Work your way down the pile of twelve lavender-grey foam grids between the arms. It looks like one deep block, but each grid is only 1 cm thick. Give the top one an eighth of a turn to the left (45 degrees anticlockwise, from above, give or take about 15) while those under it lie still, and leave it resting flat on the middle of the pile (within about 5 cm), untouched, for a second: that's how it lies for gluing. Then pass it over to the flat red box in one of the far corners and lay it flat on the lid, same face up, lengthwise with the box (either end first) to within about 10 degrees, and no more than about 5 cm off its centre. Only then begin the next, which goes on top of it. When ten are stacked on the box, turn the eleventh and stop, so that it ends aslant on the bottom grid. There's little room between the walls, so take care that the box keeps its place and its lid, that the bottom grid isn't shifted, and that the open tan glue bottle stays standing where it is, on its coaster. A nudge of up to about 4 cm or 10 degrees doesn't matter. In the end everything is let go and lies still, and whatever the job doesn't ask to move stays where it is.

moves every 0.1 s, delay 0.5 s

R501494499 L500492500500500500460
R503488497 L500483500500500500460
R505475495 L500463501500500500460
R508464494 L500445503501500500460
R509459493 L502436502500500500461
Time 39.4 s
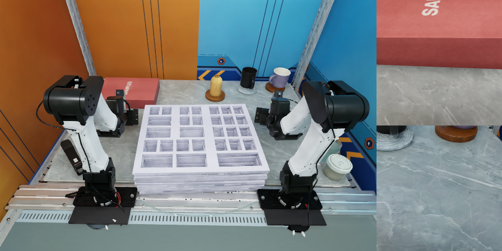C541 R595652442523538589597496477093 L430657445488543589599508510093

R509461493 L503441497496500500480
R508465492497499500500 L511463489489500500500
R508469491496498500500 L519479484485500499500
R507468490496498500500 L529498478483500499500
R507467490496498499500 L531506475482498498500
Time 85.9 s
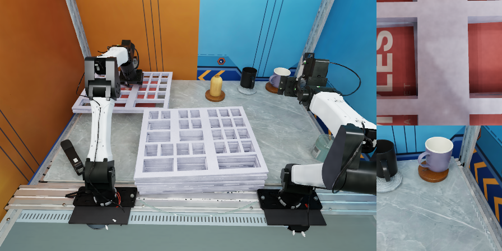C541 R605610432524538589597496476093 L436651492501589545600499498060

L500503499
L500503499
L501503499
L500503499
L500502499
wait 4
L500491499
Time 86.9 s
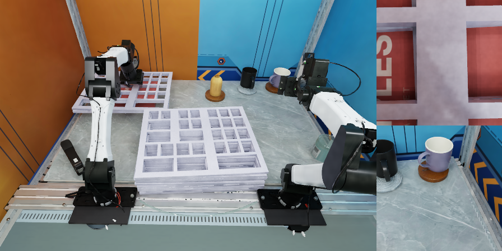C541 R605610432524538589597496476093 L436652492502589546600499498060

L501483500
L503465498
L505451496
L513456485500500500511
L520469474498499500511
L526487463496499500506
L532484460
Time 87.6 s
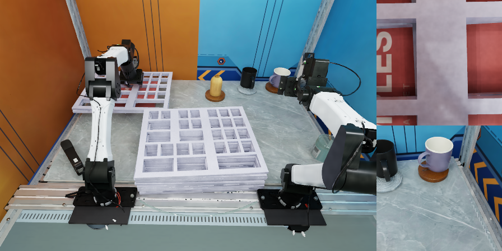C541 R605610432524538589597496476093 L436650492502589545600499498060

L531475464504497500500
L529469472509496500500
L527471476510495500500
L526475476509494500500
L527479475508494500500
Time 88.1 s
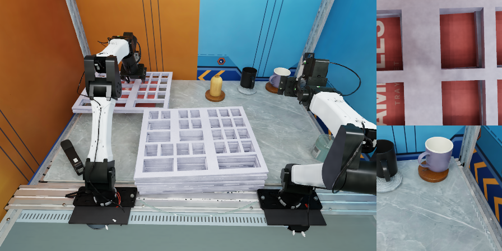C541 R605610432524538589597496476093 L441643485503592540600499496070

L527480474508494499500
L527480473508494499500
L526479473508494499500
L525479474508494499500
L525481473508494499500
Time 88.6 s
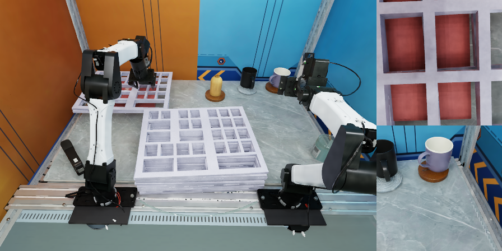C541 R605610432524538589597496476093 L453641471502592539600499496070

L525482472507494499500
L525483471507494499500
L525483471507493499500
L523484470506493499500
L523485469506493499500
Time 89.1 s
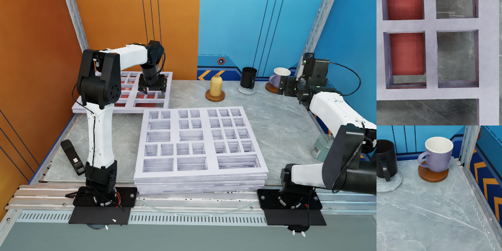C541 R605610432524538589597496476093 L466640458501592540600500497070

L521486468505493499500
L520487466505493500500
L520487466504493500500
L519488466504493500500
L518489466504492500500
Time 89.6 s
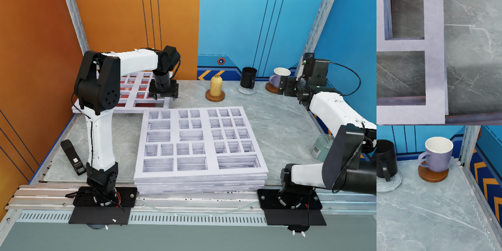C541 R605610432524538589597496476093 L478639446501591541600500498070

L517489465504492500500
L516489465504492500500
L516489466504492500500
L516488467504493500500
L517488468504493500500
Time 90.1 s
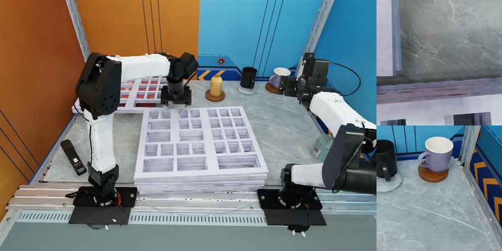C541 R605610432524538589597496476093 L492639433501590543600500499070

L519487470504493499500
L520489471504493499500
L520493471504494501500
L520495470503494502500
L520494470503494502500
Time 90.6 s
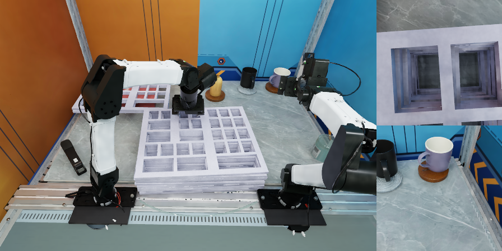C541 R605610432524538589597496476093 L503639418499591542600500501070

L517493474503494501500
L513493477504494501500
L504493486504495501500
L498499493504495502500
L495505498504496502500
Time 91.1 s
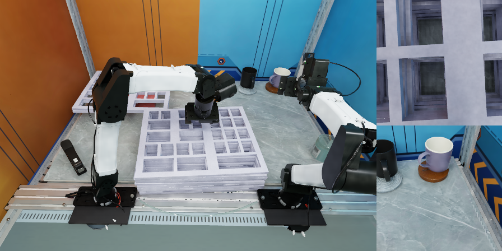C541 R605610432524538589597496476093 L515638405500590543600499502070

L495510500504496502500
L494514501503497502500
L495515501503498502500
L497512502503498501500
L498509502504498501500
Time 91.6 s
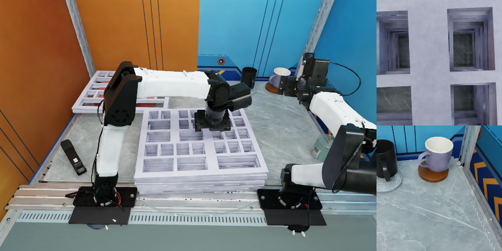C541 R605610432524538589597496476093 L522638397500590543600498504070

L498507502504498501500
L497508502504498501490
L496508501504499501490
L496506501504499501494
L496503501504499501500
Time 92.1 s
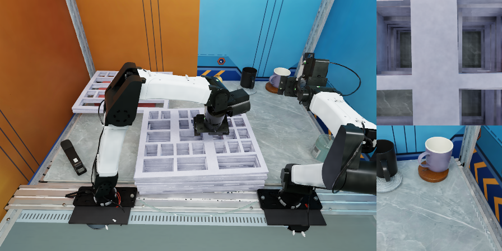C541 R605610432524538589597496476093 L521643396498590543600499505070

L497499502504499501500
L496499501503499501500
L495499501503499502500
L495499501503499502500
L495499501503499502500
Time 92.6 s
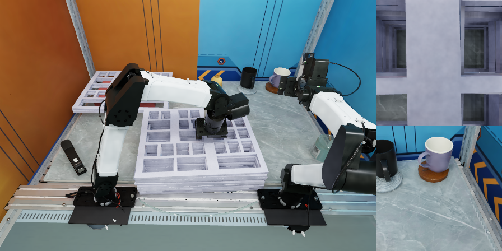C541 R605610432524538589597496476093 L522646397499590543600499506061

L496499500
L497499500
L498498500
L498499500
L498499499
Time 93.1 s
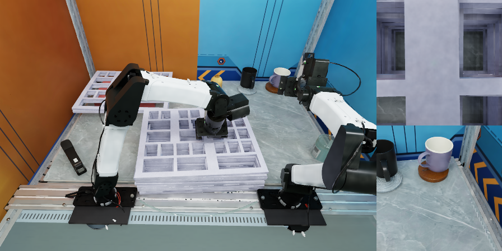C541 R605610432524538589597496476093 L521646397498590544600499506061

L498499499
hold
hold
hold
hold
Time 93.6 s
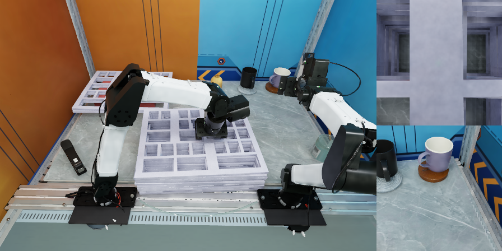C541 R605610432524538589597496476093 L521646397497589546600500506061

hold
L501498500500500499460
L501499500500500499460
L501499500500500499460
L501499500500500499469
L501498500500500499469
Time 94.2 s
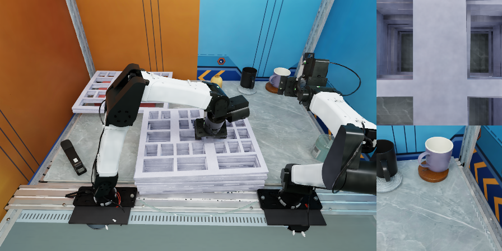C541 R605610432524538589597496476093 L520647397496589546600501507061

L501498500500500499469
hold
hold
hold
hold
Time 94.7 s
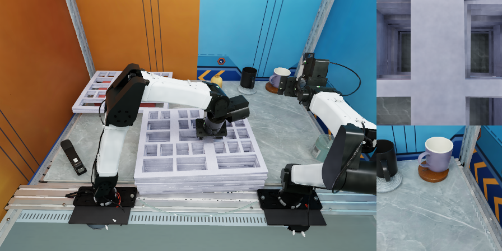C541 R605610432524538589597496476093 L520647397496589546600501507032

L500492501500497499490
L499485503500495499490
L497481506500488499490
L496478510500483499490
L492487511500478500490
L486500513499475504490
L482511514498474506490
L481512514498474506490
L483508513499473505490
L486505512499473504490
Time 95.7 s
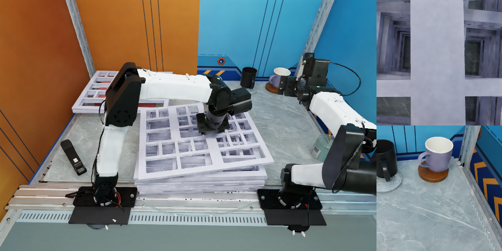C541 R605610432524538589597496476093 L522639398497589546599495516032

L488508510499473504490
L486513508498474505490
L486518505498479506490
L488519502497484505490
L490519501497488505490
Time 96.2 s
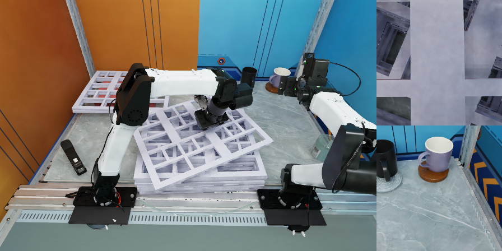C541 R605610432524538589597496476093 L518638402483589542589496545032

L493516501497491504490
L494517501497494505490
L494518501497496505490
L494518500497497505490
L494517500497498505529
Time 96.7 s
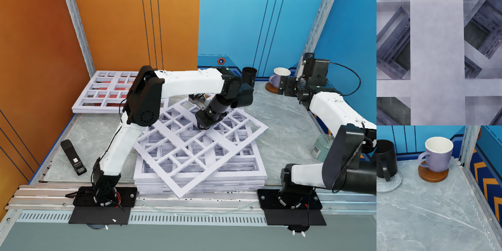C541 R605610432524538589597496476093 L516641405473589537575495566032

L495516501497498505529
L496514501497499504526
L497514501497499504500
L497514502497499504500
L497513501497499504500
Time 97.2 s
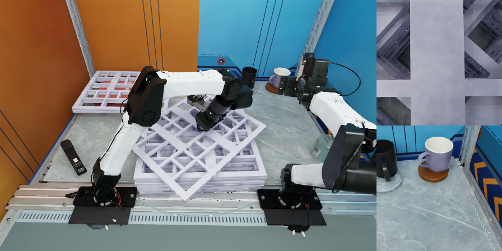C541 R605610432524538589597496476093 L516642405472589536572495569033

L497512501497499504500
L498508500498501503500
L500502500499503501500
L500499499499503500500
hold
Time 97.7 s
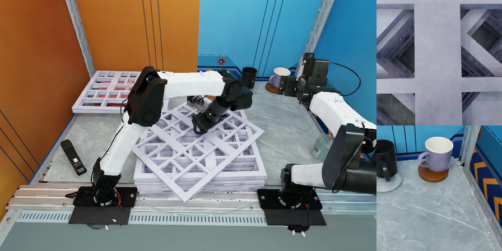C541 R605610432524538589597496476093 L515643405471589535572496570060

L501497500
L501497500
L501497500
L501497500
L501497500
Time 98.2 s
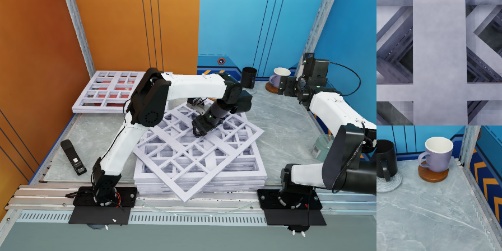C541 R605610432524538589597496476093 L515647406468589534572500570060

L501497500
L500497500
L500497500
L500497500
L500497500
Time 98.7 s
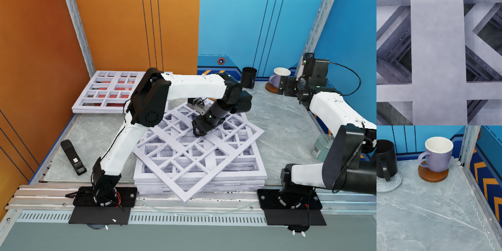C541 R605610432524538589597496476093 L515647406468589533573500569060

L500497500
L500497500
L500497500
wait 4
L500499500500500501460
L500499500500500501460
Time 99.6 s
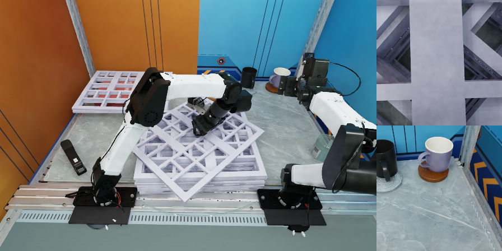C541 R605610432524538589597496476093 L515646406469589534573500568060

L500499500500500500460
L500499500500500500469
L500499500500500500469
L500499500500500501469
L500491500
L499484500
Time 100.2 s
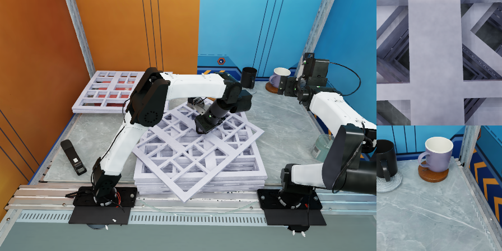C541 R605610432524538589597496476093 L515646406469589534573500568032

L494480505500502501490
L489481510500504503490
L481488520499507503490
L478490529500509502490
L475493534501511501490
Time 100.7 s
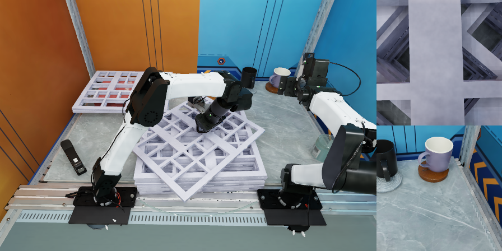C541 R605610432524538589597496476093 L516644406470589534573498568032

L477498537502513501490
L480502538502515501490
L483503539503515500490
L483502540503516500490
L483501540504516499490
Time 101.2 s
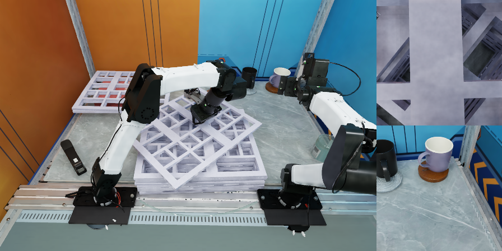C541 R605610432524538589597496476093 L510638411471590533576500565032

L483500540504516499490
L483500539504516499490
L484501539503516498490
L484502538503516498490
L484501538503516498490
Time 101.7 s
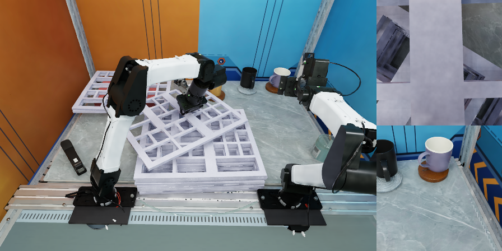C541 R605610432524538589597496476093 L499638424474590535584502555032

L484501537503516498490
L484500537503517498490
L484500537503517497490
L483500537504517497490
L483499537504516497490
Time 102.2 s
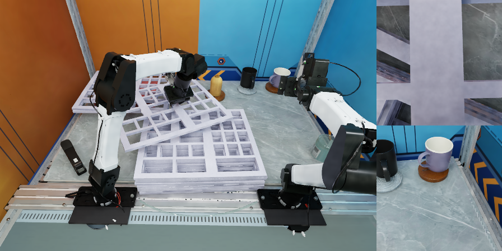C541 R605610432524538589597496476093 L488638437479590539591502542032

L483499537504516497490
L483498538505517497490
L483498540505517497490
L483498542505517497490
L483498543505517497490
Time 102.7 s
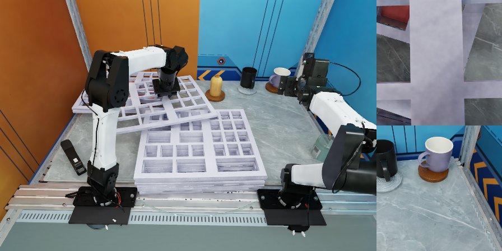C541 R605610432524538589597496476093 L476639449486591540596503528032

L483502545505516498490
L482506544504515498490
L482507544504514498490
L481505544504511498490
L479504544504509499490
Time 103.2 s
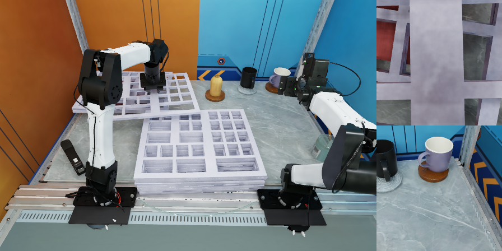C541 R605610432524538589597496476093 L464637459493591541599501514032

L478506543504507499490
L476508540503505499490
L475510539502504499490
L475510538501504499490
L484510528501504499490
